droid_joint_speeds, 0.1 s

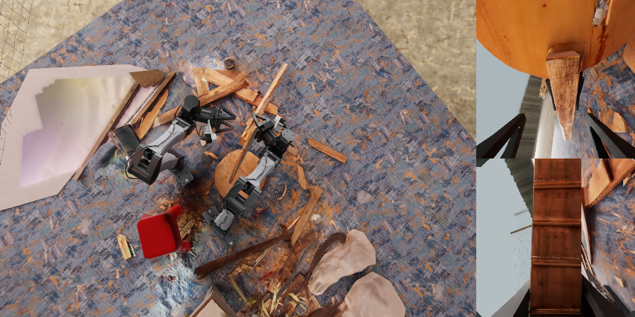R joints 17 115 74 13 -72 81, 402 109 185, 0 99 -14, -32 -13 -94, 53. L joints 23 67 28 28 73 87, 307 141 231, 65 -76 -7, -23 -11 -97, 84. Camera 124 -163 1418, 10 14 -99, 81 -59 0

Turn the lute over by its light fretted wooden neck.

[0.00, 0.00, 0.01, -0.03, 0.02, -0.07, 0.87, 0.01, 0.00, 0.00, 0.00, 0.00, 0.00, 0.10]
